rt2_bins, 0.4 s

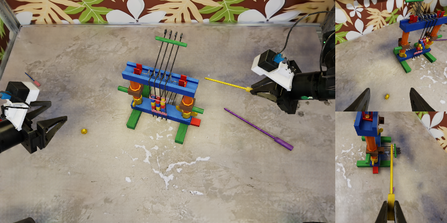R 341 -209 185, 35 67 -65, 93 -36 12, 9. L 278 264 186, 68 -60 -42, -66 -75 1, 57. Camera -6 -5 720, 48 1 -88, 1 -100 -1

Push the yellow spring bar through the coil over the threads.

0 117 135 137 129 129 135 255 128 128 128 128 128 128 99
